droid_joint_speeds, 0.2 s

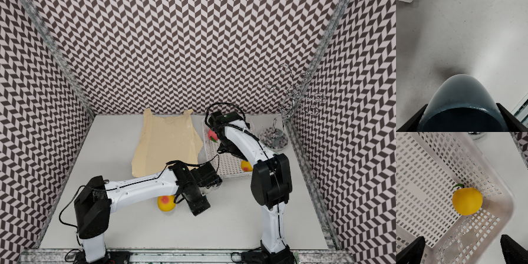R joints 23 117 107 -83 27 58, 380 -224 143, 12 -43 -89, -58 -76 29, 95. L joints -62 109 87 -57 -1 -1, 195 -45 92, 9 -17 -98, -87 -49 1, 78. Camera -109 -55 892, 63 1 -78, 0 -100 -1

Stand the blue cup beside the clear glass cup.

[0.00, 0.00, 0.00, 0.00, 0.00, 0.00, 0.00, 0.01, 0.03, -0.13, 0.17, 0.02, 0.01, 0.25]
